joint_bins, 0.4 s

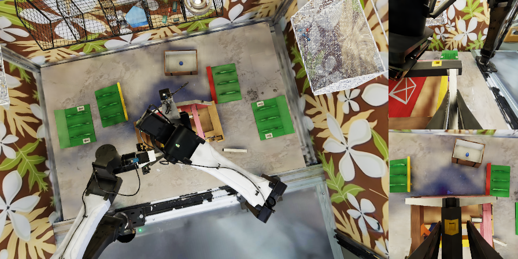R joints 45 112 112 -70 19 40, 353 -23 214, 45 0 -89, 3 -100 1, 42. L joints -24 79 39 13 60 24, 242 31 203, 4 -97 -22, -100 -4 1, 11. Camera 248 -70 867, 8 -2 -100, -21 -98 0

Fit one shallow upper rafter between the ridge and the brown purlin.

127 128 128 128 128 128 116 128 128 128 128 128 128 0
